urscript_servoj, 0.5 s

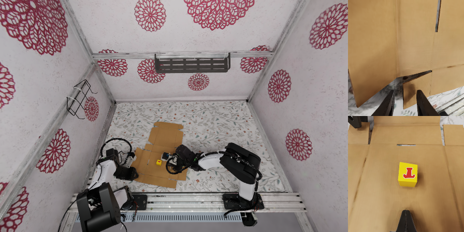R joints 56 109 47 17 -19 -16, 200 93 18, 12 74 -67, 99 -16 -1, 0. L joints 22 65 26 -55 22 31, 133 289 23, 8 -37 -93, -18 -92 35, 32. Camera -126 41 891, 63 1 -78, -1 -100 -2
servoj([0.9844, 1.8969, 0.8213, 0.2881, -0.3260, -0.2738]) # right
rq_move(255) # right
servoj([0.3757, 1.1324, 0.4543, -0.9539, 0.3798, 0.5391]) # left
rq_move(166) # left

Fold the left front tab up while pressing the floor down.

servoj([0.9881, 1.9161, 0.8220, 0.2867, -0.3178, -0.2751]) # right
servoj([0.3704, 1.1346, 0.4392, -0.9517, 0.3618, 0.5369]) # left
